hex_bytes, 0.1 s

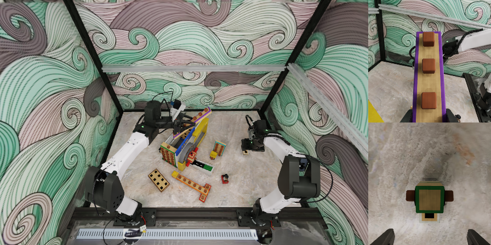R 390 794 466, 4 95 29, 100 -2 -8, 75. L 32 518 445, 99 10 11, 13 -17 -98, 31. Camera 876, -1 76 65, 100 1 0

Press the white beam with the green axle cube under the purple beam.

8058008008027E7803375800800800800800800FFF
